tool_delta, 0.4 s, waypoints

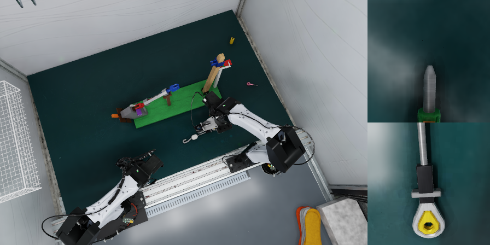R 156 1044 252, -2 100 -2, -36 1 93, 6. L -196 1074 32, -19 98 11, 49 -1 87, 39. Camera 1093, 0 97 25, 100 0 0

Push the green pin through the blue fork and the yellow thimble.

R500500500500500500501 L502499503501501501499
